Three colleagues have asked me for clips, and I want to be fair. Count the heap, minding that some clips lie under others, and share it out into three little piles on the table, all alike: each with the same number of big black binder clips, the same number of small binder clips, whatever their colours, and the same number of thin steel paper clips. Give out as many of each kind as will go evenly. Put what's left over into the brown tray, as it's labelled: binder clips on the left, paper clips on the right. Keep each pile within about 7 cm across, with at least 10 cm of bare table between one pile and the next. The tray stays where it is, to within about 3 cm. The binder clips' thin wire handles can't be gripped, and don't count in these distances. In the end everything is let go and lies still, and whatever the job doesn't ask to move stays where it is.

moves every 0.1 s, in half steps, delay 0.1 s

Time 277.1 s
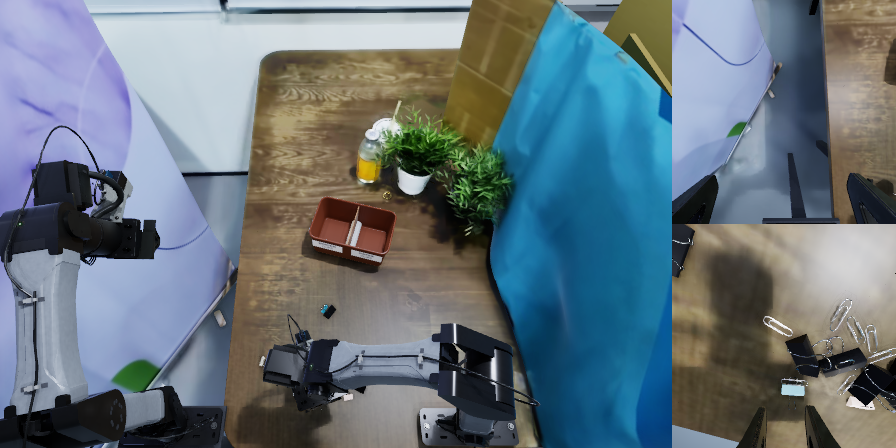C557 R492732293493600501594507534028 L405666351503587549600497501092

R496488492
R498488492
R496486492
R496486496
R496490498
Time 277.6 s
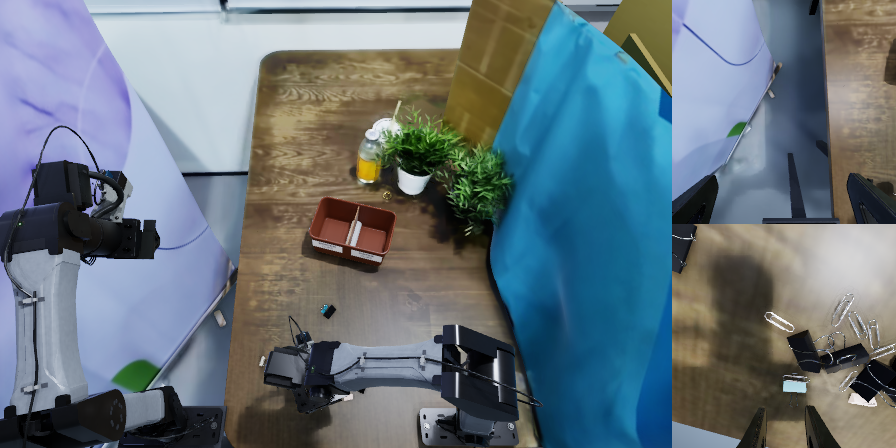C557 R492732292491600501594508534028 L405666351503587549600497501092

R498496500
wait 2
R502516494496500494500
R506532490492500490500
R510544490493500486500
R514554491493500482500
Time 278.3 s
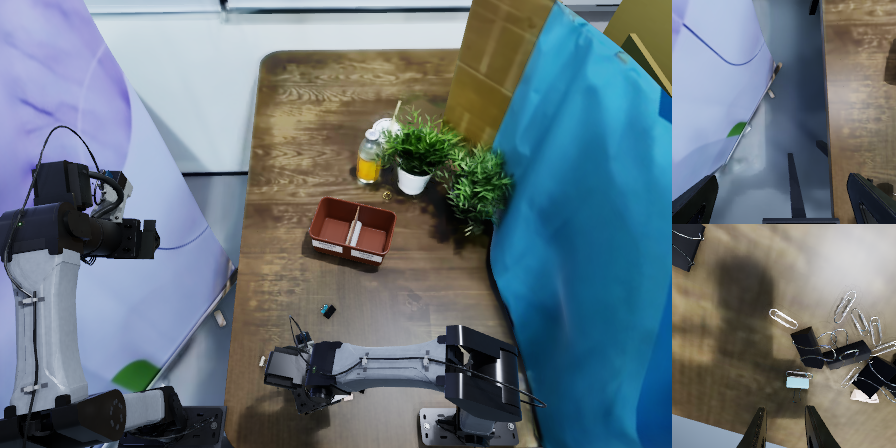C557 R492732291491600500594509533028 L405666351503587549600497501092

R516550493495500482500
R514542495495500484500
R510530496497500488500
R508524496496500490500
R506520498498500492500
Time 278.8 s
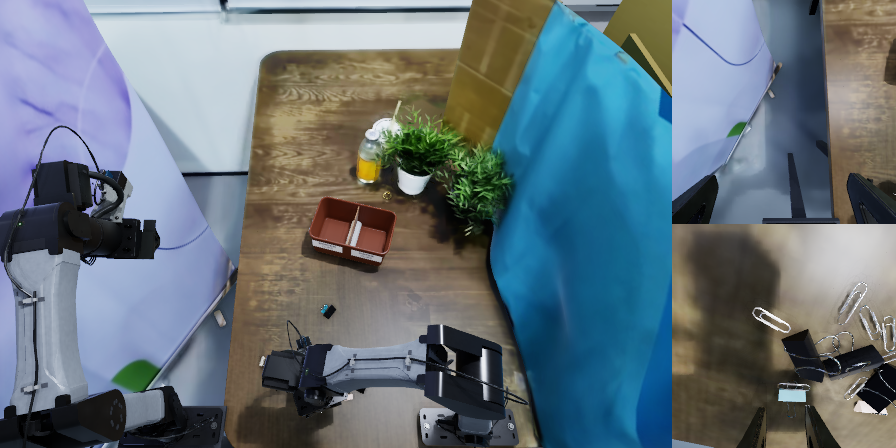C557 R493737291497600498594504533028 L405666351503587549600497501092

R506520498498500492500
R506520498498500492500
R506520498498500492500
R506514498498500494500
R502506500
hold
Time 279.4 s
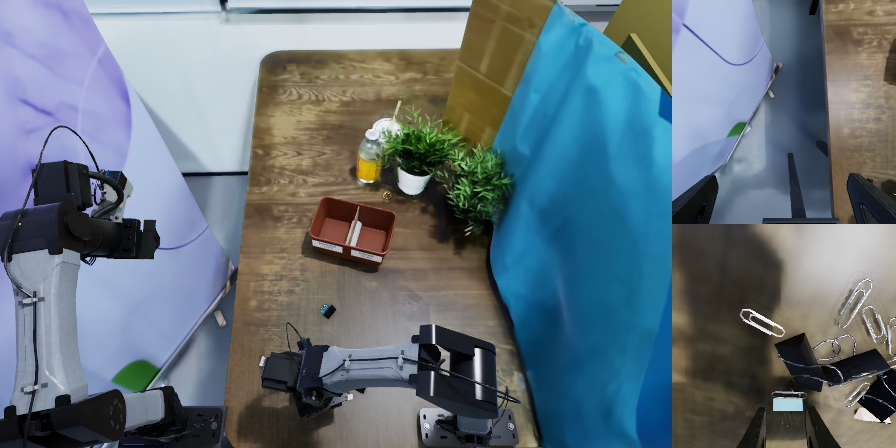C557 R494739290500600497594501533028 L405666351503587549600497501092

hold
hold
R498498500500500500472
R498498500500500500472
R498498502500500500483
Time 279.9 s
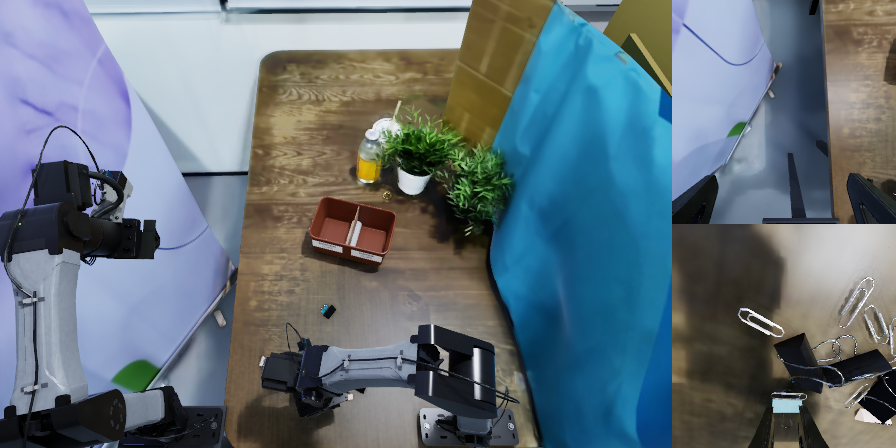C557 R494739290500600497594501533018 L405666351503587549600497501092

R496498502500500502483
R496498502500500502483
R490474502502500510490
R482452503503500518490
R478440505505500522490
R476432505505500524490
R482448503503500518490
R488464503503500514490
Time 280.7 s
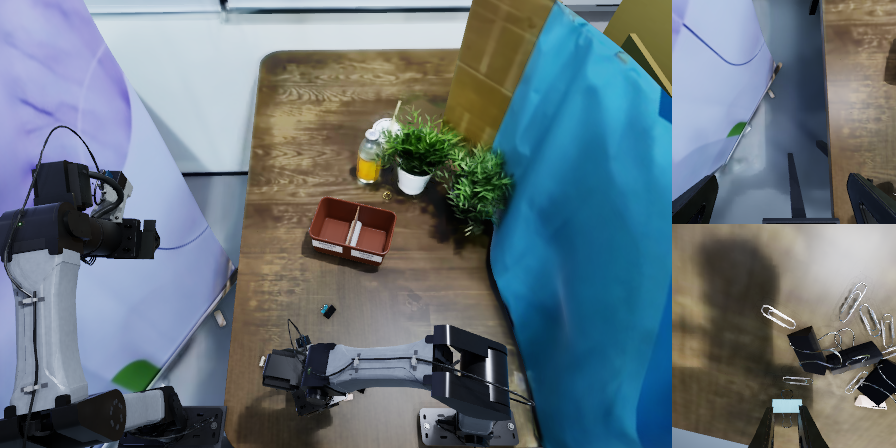C557 R492734290494600498594507533018 L405666351503587549600497501092

R490474504502500510490
R492476502502500510490
R492476502502500508490
R492476502502500508490
R494480502502500508490
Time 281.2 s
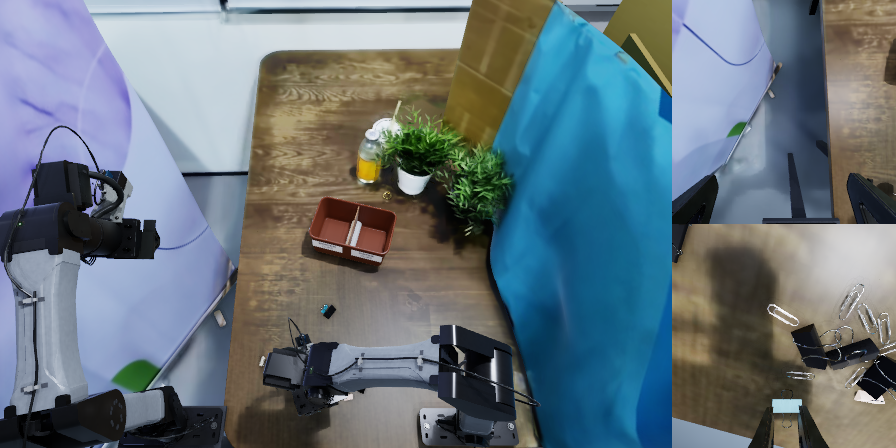C557 R492732291492600498594509533018 L405666351503587549600497501092

R494488502
R498494502
hold
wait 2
R517498513500494498490
R537496526502486496490
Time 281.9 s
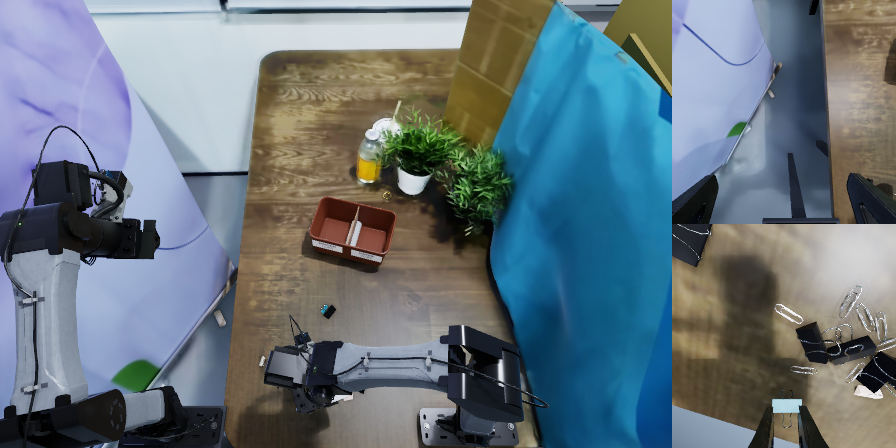C557 R491730291489599498594511533018 L405666351502587549600497501092

R576498550502472494490
R615506566503460488490
R641514575503450482490
R645516575503440482490
R645520575501434482490
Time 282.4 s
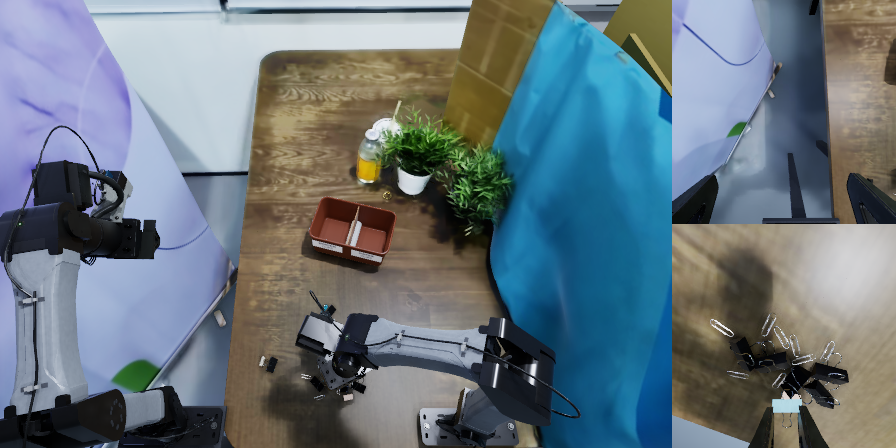C557 R508727304491600499589508546018 L405666351502587549600497501092

R643522575501430482490
R623534560501436484490
R606544545501442486490
R569560519499458488490
R542568504496470490490
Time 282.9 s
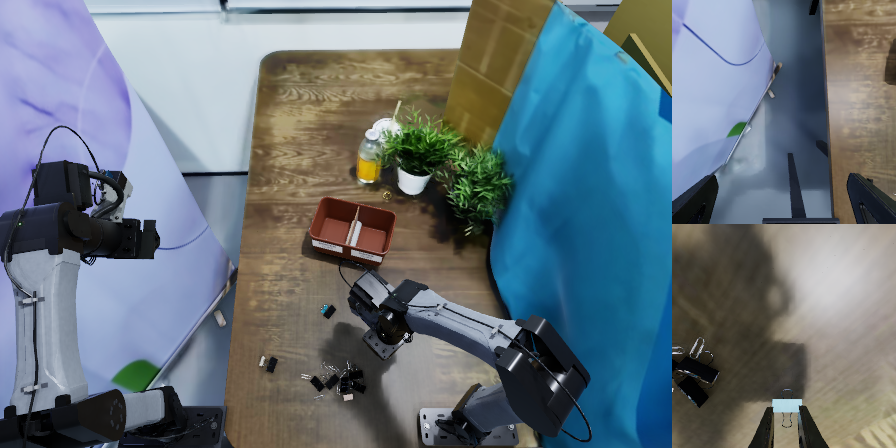C557 R531731319497600501572502569018 L405666351502587549600497501092

R527556489494480490490
R527542483490490490490
R523528483490494490490
R521524485492498492490
R521524485492498492490
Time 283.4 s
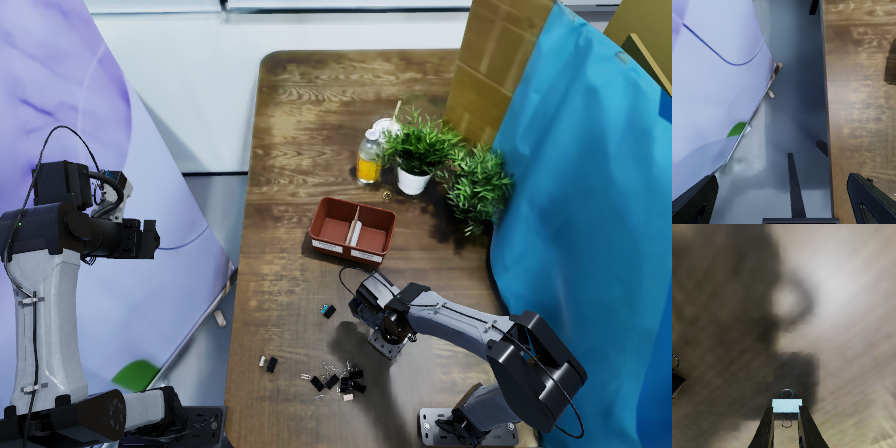C557 R532736320497600502565500576018 L405666351502587549600497501092

R521524485492500492490
R517520489492500492514
R510512494496500496510
R506506498498500498508
hold
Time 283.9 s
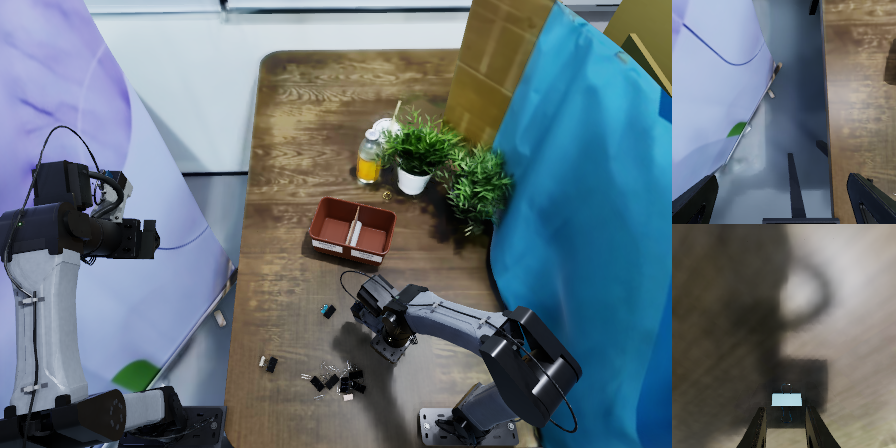C557 R535738319501600498565501576028 L405666351502587549600497501092

hold
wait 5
R490472510511500511500
R481444521523500519500
R468422506521514521500
R461414486511528517500
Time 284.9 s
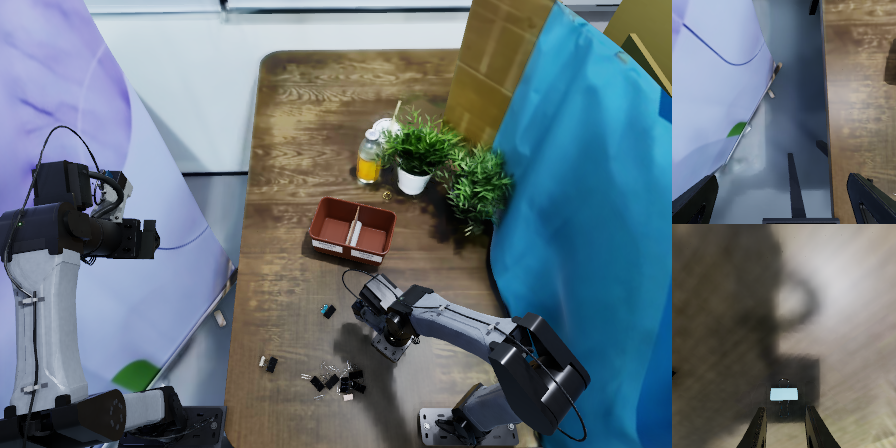C557 R534735320496600503565500576028 L405666351502587549600497501092

R431434445497554514500
R396446423495574518500
R381462404491592520500
R381474396487604519500
R400492411487596515500
